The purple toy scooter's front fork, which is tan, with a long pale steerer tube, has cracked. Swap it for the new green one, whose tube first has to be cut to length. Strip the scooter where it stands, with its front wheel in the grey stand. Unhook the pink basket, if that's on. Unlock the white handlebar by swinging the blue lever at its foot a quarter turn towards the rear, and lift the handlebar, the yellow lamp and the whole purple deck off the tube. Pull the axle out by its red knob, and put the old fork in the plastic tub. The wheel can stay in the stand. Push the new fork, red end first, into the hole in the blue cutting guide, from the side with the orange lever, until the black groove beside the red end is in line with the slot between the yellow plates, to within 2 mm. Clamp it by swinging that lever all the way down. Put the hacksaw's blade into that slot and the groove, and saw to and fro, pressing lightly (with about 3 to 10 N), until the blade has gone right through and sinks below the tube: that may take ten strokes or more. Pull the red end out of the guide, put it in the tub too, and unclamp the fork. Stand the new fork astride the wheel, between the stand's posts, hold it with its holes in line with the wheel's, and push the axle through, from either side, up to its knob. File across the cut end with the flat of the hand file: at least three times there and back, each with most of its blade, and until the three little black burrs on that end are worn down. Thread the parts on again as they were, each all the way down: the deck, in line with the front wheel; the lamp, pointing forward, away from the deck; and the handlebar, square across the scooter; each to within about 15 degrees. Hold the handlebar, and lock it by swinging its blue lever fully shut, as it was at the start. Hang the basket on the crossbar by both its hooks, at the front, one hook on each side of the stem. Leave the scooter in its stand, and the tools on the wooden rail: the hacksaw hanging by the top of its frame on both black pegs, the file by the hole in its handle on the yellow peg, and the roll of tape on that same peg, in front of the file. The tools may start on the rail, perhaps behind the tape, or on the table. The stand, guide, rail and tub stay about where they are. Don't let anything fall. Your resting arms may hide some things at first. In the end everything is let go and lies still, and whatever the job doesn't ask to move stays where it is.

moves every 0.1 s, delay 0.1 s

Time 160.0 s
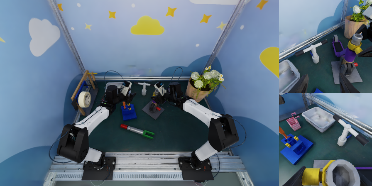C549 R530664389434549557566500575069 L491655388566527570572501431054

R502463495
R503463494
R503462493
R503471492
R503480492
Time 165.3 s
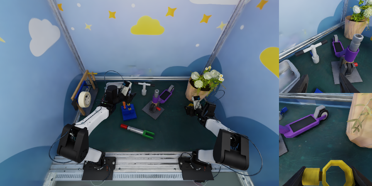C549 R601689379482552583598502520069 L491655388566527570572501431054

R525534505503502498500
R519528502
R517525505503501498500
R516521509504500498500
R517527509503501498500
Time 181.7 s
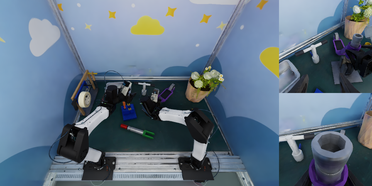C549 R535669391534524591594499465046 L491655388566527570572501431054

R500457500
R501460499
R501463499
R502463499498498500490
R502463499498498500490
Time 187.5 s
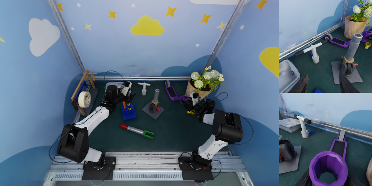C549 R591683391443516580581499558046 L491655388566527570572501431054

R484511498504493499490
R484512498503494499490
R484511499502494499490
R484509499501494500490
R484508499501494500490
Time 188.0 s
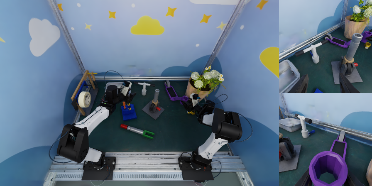C549 R591684391442514580581497559046 L491655388566527570572501431054

R484508499500494500490
R483508499500494500490
R483508499500494500490
R483508499500494500490
R483508499500494500490
R483508499500494500490
R483508499500494500490
R483508499500494500490
R483508499500494500490
R483508499500494500490
R483508499500494500527
R483508499500494500527
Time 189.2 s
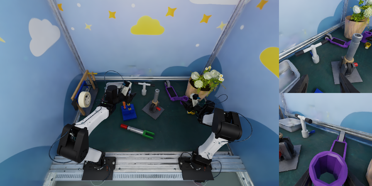C549 R591684391442514580581496559048 L491655388566527570572501431054

R483508499500494500524
R491508498498496501500
R496508497497498502500
R497505497498498502500
R497504497498498501500
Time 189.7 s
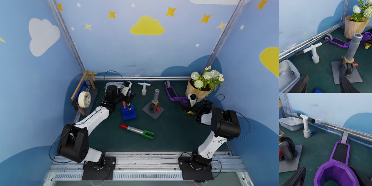C549 R587685392439514578578494562071 L491655388566527570572501431054

R497503497
R498502497
R499503498
R499503498
R499502499
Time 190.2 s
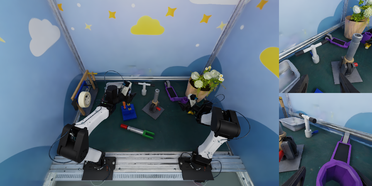C549 R587685391438514577578495563071 L491655388566527570572501431054

hold
hold
hold
hold
hold
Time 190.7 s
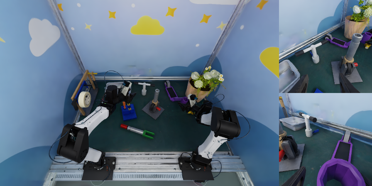C549 R587686391438515577577497563071 L491655388566527570572501431054

hold
R508498497
R516497494
R523495484
R527493476
R524492466
R518494460
R504500456498496500500
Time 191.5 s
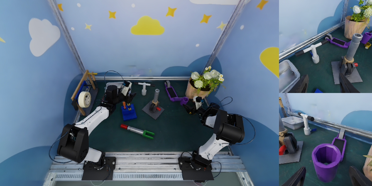C549 R598684381440515579579496561071 L491655388566527570572501431054

R491504454496495500500
R482507454495494500500
R472511461494494499490
R466514467492494499490
R465516472491495499494
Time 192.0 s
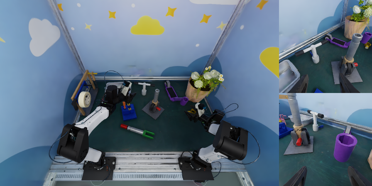C549 R591685367436519575576497565062 L491655388566527570572501431054

R462517486491496497487
R463517499491498496487
R463517508491499496493
R467516515491501496493
R470515520492503495493
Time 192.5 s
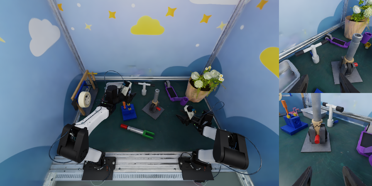C549 R572690364429529565567499574047 L491655388566527570572501431054

R471513524493503495500
R472508526495503494500
R475504525498503494500
R478503522498504494500
R483503518498504495500
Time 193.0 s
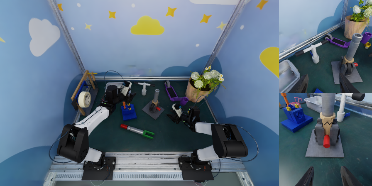C549 R556696369429541558563501577044 L491655388566527570572501431054

R490501516499504496500
R494503516499504498500
R495505515498504499500
R494505514498504499500
R494501514500503500500
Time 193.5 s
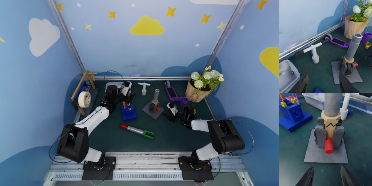C549 R552699371431545557564500577044 L491655388566527570572501431054

R495498514502503500500
R495498515502503501500
R495497515502503501500
R496495515503502501500
R498494513503502501500
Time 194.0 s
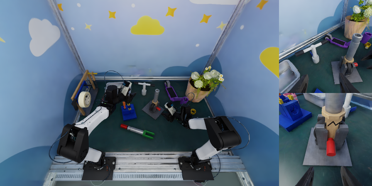C549 R550700373432547556564501577044 L491655388566527570572501431054

R499493512503502501500
R500494510503502501500
R500494510502502501500
R500494509502502501500
R500495509502502501500
R500496507
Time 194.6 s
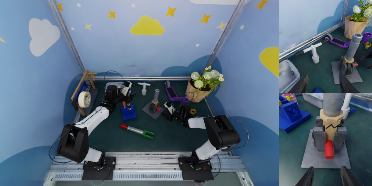C549 R550699374432546558565500576044 L491655388566527570572501431054

R500497505
R500498503
R500498501
hold
hold
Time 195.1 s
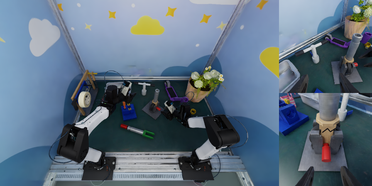C549 R550699376433545559566499575044 L491655388566527570572501431054

hold
R494504504
R489508509
R486510513
R487508513
R490504512
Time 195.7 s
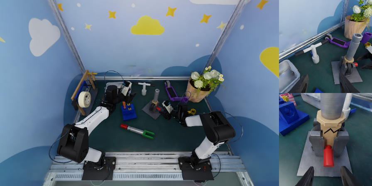C549 R545703379432546557565500576044 L491655388566527570572501431054

R494500509
R496501508
R497501507
R495503507
R495503505
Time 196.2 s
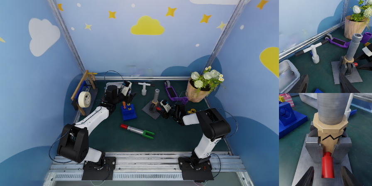C549 R543703381433545558565499576044 L491655388566527570572501431054

R495503506
R496503506
R497502505
R499501503
hold
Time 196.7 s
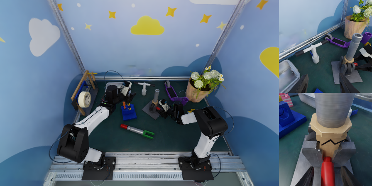C549 R541704383433545559565499576044 L491655388566527570572501431054

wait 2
R500501501500500501495
R500501501500500501495
R500501500500500500493
R501500500500500500493
R501499500500500500493
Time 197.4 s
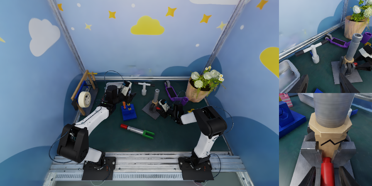C549 R541705383433545559566499576034 L491655388566527570572501431054

R500499500500500500493
R500499500500500500493
R501499500500500500493
R501500500500500500493
R500499500500500500493
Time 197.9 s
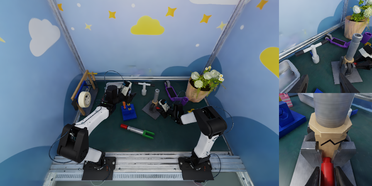C549 R541705383433545559566499576022 L491655388566527570572501431054

R500499500500500500493
R500499500500500500493
R500500500500500500495
R500500500500500500495
R500500500500500500506
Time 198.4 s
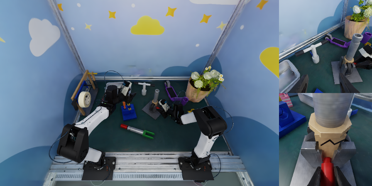C549 R541705383433545559565500576020 L491655388566527570572501431054

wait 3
R503500497
R507500494
R509500491
R511501488
R514501484
R516501482
R517501481
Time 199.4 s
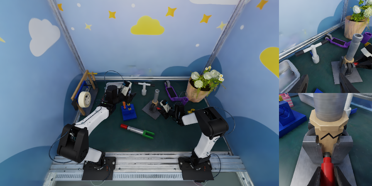C549 R545705380432545559566501575020 L491655388566527570572501431054

R518501482
R517501482
R515501484
R512500486
R506497490
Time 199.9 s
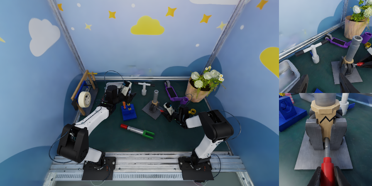C549 R551705375433545559567501575020 L491655388566527570572501431054

R504498490
R505499489
R506500487
R507501486
R504501487
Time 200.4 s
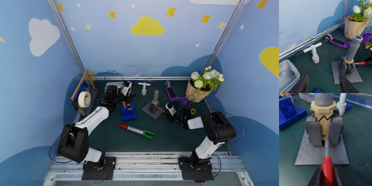C549 R553705374434545560567500574020 L491655388566527570572501431054

R502501489
R500501491
R499501491
R500502491
R499502492
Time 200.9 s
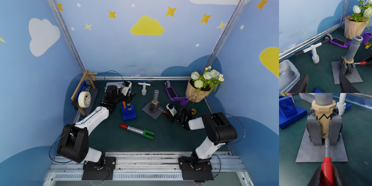C549 R554705373433544559566500575020 L491655388566527570572501431054

R499501493
R499501496
R500500498
hold
hold
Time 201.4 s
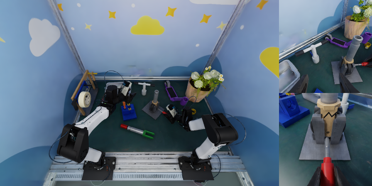C549 R553705371432545558565500576020 L491655388566527570572501431054

hold
hold
R512499498498504499500 L513506496502500497500
R524498495497507498500 L526512492505500495500
R532497494497509497500 L535517489506500493500
R533507493496509496500 L538518490507499492505
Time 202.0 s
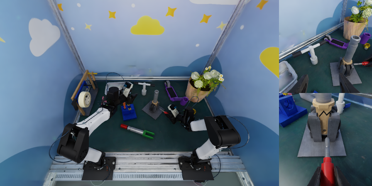C549 R561702371437545563571499571020 L499660384569524568570500429055

R531518491494508496500 L536513494509497491505
R529525490493508496500 L533507496510495490500
R522526492494506496500 L530509496511495490500
R514526495496504497500 L527513496511495490500
R510527498497502498500 L523517497510495490500
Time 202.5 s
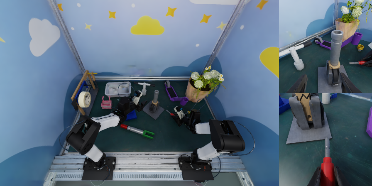C549 R570708368444551566576501565020 L513669380571514569570501428058

R507523500 L519519497509496490500
R505514503 L514515498508496491500
R501506505504500499500 L510510498508496491500
R500505504503500499500 L508506498507497492500
R500505503 L506504498506497493500
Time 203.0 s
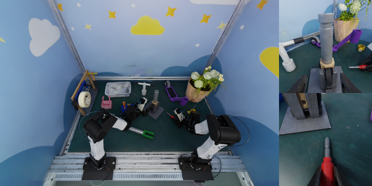C549 R572714367445553565577501564020 L521680378570505571571501430058

R500504502 L506503501504498495500
R500504502 L506501503503498496500
R500505501 L506501504502498497500
R500505501 L507500506502498497500
R500506501 L508499506502499497500
